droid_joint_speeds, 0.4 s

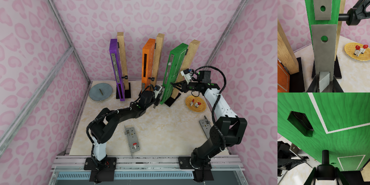R joints -5 96 88 -36 -51 -17, 440 -209 278, 51 74 -44, 68 -66 -31, 30. L joints -44 109 72 25 0 0, 414 -97 212, 70 -68 -23, -70 -72 0, 20. Camera -111 59 883, 63 0 -78, -1 -100 0

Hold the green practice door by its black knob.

[0.00, 0.00, 0.00, 0.00, 0.00, 0.00, 1.00, 0.01, 0.08, 0.09, 0.03, 0.03, 0.00, 1.00]
